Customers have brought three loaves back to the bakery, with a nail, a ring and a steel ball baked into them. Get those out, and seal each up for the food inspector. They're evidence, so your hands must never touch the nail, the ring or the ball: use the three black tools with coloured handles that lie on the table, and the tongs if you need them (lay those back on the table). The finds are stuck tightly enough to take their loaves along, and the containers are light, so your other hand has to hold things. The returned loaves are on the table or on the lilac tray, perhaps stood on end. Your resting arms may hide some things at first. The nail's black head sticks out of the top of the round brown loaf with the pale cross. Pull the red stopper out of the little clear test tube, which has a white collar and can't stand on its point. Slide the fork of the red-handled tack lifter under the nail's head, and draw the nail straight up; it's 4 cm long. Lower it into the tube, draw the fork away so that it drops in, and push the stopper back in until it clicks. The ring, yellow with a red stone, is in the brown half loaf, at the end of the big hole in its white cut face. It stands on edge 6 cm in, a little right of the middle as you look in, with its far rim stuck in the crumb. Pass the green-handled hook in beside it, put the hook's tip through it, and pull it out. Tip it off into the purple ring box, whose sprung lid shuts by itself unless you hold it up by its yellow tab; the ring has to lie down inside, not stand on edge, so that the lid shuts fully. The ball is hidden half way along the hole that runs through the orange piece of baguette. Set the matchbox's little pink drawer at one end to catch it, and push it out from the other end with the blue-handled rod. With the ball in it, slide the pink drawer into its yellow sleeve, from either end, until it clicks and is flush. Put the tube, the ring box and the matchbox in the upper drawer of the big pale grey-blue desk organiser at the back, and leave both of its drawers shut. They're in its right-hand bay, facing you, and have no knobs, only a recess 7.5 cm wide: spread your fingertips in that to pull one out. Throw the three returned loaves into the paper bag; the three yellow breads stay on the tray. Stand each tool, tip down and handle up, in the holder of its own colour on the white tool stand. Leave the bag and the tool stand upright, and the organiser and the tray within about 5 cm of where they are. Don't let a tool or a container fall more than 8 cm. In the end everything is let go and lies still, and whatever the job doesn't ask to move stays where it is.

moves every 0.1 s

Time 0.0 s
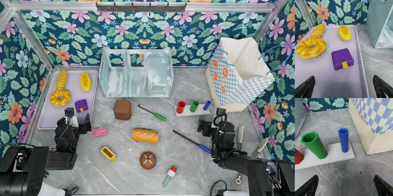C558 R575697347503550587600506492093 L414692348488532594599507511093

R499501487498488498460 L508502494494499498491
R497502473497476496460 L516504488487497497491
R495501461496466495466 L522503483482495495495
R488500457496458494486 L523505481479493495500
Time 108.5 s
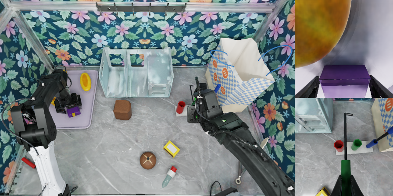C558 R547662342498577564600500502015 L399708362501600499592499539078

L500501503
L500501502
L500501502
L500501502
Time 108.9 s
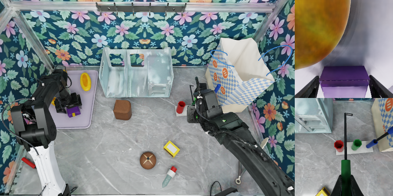C558 R547662342498577564600500502015 L399708362501600500592499539078

hold
hold
hold
hold
hold
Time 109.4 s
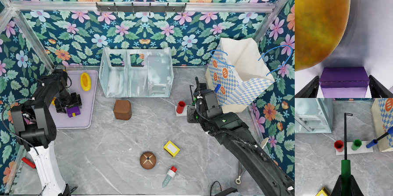C558 R547662342498577564600500502015 L399708362501600500592499539078

L500500499500500501469
L500500500500500501469
L499499500500500501483
L499499500500499500489
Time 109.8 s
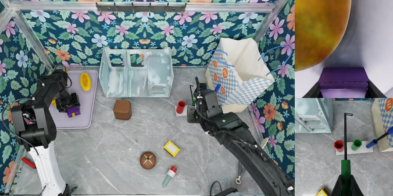C558 R547662342498577564600500502015 L399709362501600500592499539059

L499499500500499500489
L499499500500500500489
L503487496500498500490
L507474492500497500490
L517465482500493500490
L526455473501490500490
L533452469502488500490
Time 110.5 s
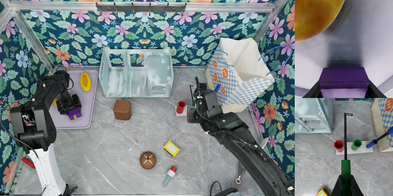C558 R547662342498577564600500502015 L404705356501600497589501545059

L534453470504487500490
L531461471504485500490
L529468469502484500490
L529471470502484500490
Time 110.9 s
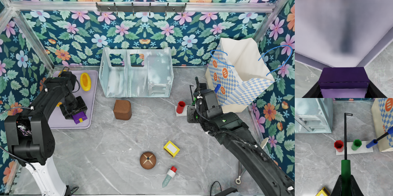C558 R547662342498577564600500502015 L415696347500600498583501556059

L530470470503484500490
L520474479503488500490
L522476480503488499490
L525478479502487499490
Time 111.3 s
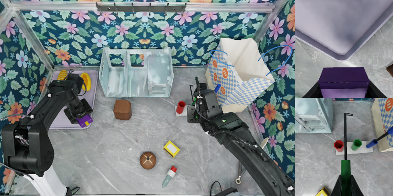C558 R547662342498577564600500502015 L423691341500600499576501565059

L529480474501486499490
L537482477502486499490
L540485481502485499490
L538490484502485499490
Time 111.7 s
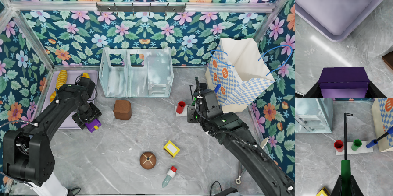C558 R547662342498577564600500502015 L435689334500600498569501572059

L539495488501485499490
L539498491502484499490
L541500496503484499490
L529500498502487499490
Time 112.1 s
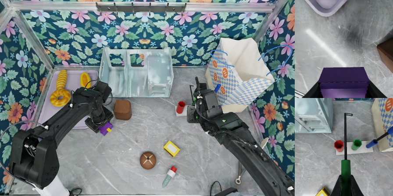C558 R547662342498577564600500502015 L449690331500600499560501580059

L529504499501488499490
L533505500501487499490
L540506501502487499490
L534501502502490498490
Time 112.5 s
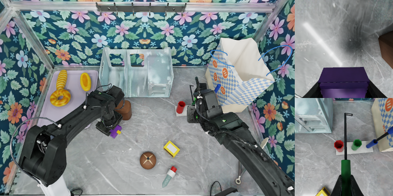C558 R547662342498577564600500502015 L459695330499600498552503585059

L534500504503489498490
L536500504503488498490
L543502503502487498490
L535501501502490498490
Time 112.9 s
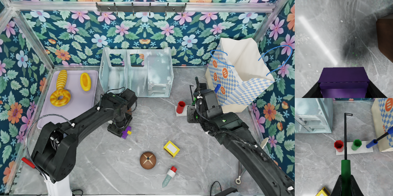C558 R547662342498577564600500502015 L470697330499600499544501590059

L532502501501490498490
L528503502501490498490
L529504503501490498490
L526507501501492498490
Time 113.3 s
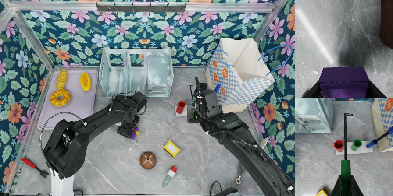C558 R547662342498577564600500502015 L478701330499600499536501593059

L520507500501494498490
L515505502502495498490
L511502504502497498490
L508502503501498498490
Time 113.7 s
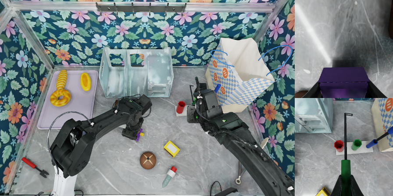C558 R547662342498577564600500502015 L482705330500600499532501595059

L505503502
L504504501
L503505500
L501506499
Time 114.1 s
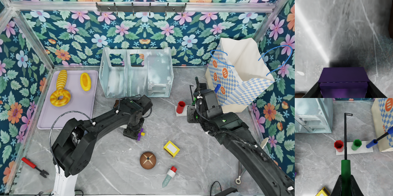C558 R547662342498577564600500502015 L483706330501600500531499595059

L500506498
L501503498
hold
L501499498
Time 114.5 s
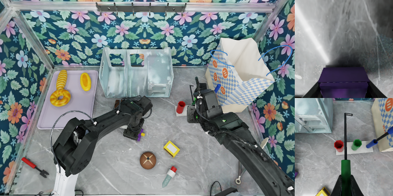C558 R547662342498577564600500502015 L483708331501600500531499595059

L500499498
L500499498
L500499498
L500499498
L500499498
L500499498
L500499498
L500499498
L500499498
L500499498
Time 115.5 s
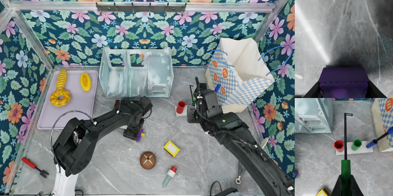C558 R547662342498577564600500502015 L483708330501600500531500595059

hold
hold
hold
L500499500500500500534
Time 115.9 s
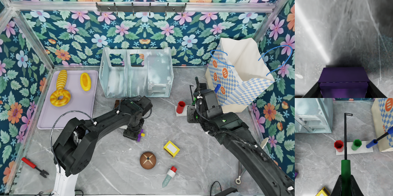C558 R547662342498577564600500502015 L483708330501600500531500595064

L500499500501500500534
L500499500501500500522
hold
hold
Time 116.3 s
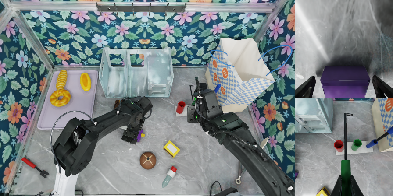C558 R547662342498577564600500502015 L483708330501600499531501595091

L501498502
L500484502
L500469502
L500453502
L502440503
L498437504501500498500
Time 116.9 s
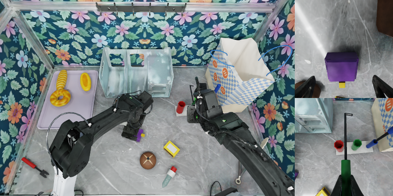C558 R547662342498577564600500502015 L484696331502600501531498595091

L492440504499499498500
L483452512497497496500
L475462521495494493500
L469476529495492491500
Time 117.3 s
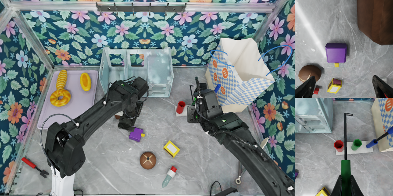C558 R547662342498577564600500502015 L480681337508600502526496596091

L470487533495493489500
L476497532494494488500
L480504533494495487500
L484507532495496488500
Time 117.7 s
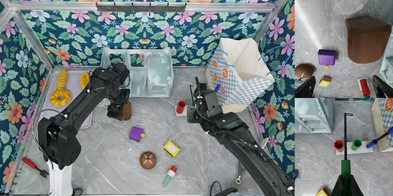C558 R547662342498577564600500502015 L470678348518598500516497599091

L486508528495497489500
L491505523497498490500
L494507518497498491500
L496509514498499493500
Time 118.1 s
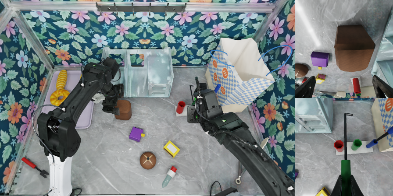C558 R547662342498577564600500502015 L465680354526597498512499599091

L497510513498499494500
L497510514499499494500
L498509515500499495500
L497508515500499495500
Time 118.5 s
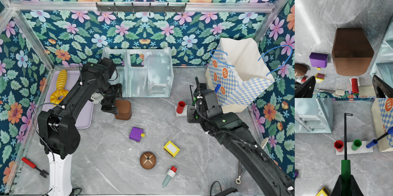C558 R547662342498577564600500502015 L464682356529596497510500599091

L498508516501499495500
L498508516501499495500
L498507514501499496500
L499506512501499497500
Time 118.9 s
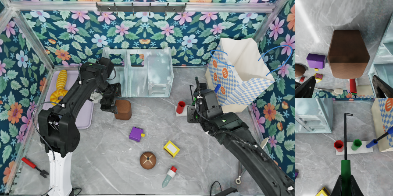C558 R547662342498577564600500502015 L462683357531595497509500600091

L501504510501499497500
L501503509
L501503509
L501504508
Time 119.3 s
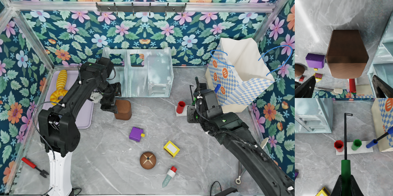C558 R547662342498577564600500502015 L463683358532595497509500600091

L500504507
L500503505
L500501503
hold
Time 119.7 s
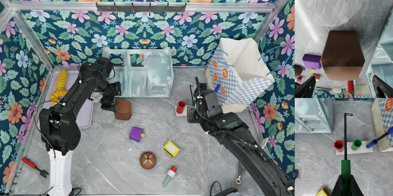C558 R547662342498577564600500502015 L463685360533594498508500600091

hold
hold
L500495496503509501500
L501491492506518501500
L502487488508527502500
